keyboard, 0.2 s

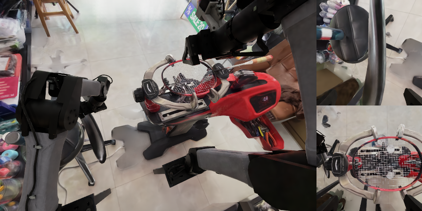R 166 261 311, -15 89 42, 94 -1 35, 92. L -259 702 300, -48 88 -2, 68 39 62, 92. Camera 1503, 15 88 46, 99 -17 0

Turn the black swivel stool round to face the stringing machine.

L> f2
